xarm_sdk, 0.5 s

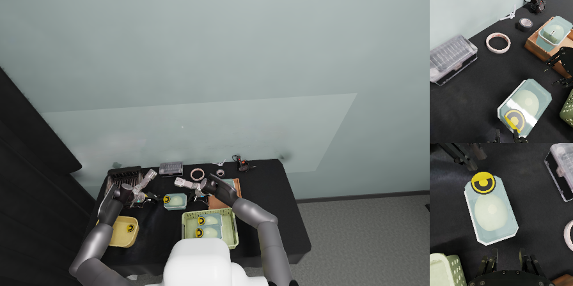R 551 120 100, 26 51 -82, 94 -33 9, 35. L 553 300 105, 39 -48 -79, -68 -73 11, 21. Camera -86 -53 1283, 67 0 -75, -4 -100 -3
right.set_servo_cartesian([550.8, 119.5, 100.1, 173.5, -34.6, 74.1])
right.set_gripper_position(429)
left.set_servo_cartesian([553.0, 300.2, 104.5, 172.3, -37.6, -38.5])
left.set_gripper_position(250)

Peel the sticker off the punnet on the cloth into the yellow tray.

right.set_servo_cartesian([550.7, 174.4, 111.2, 178.8, -35.9, 61.5])
right.set_gripper_position(430)
left.set_servo_cartesian([537.4, 284.3, 119.1, 157.1, -30.7, 2.9])
left.set_gripper_position(261)
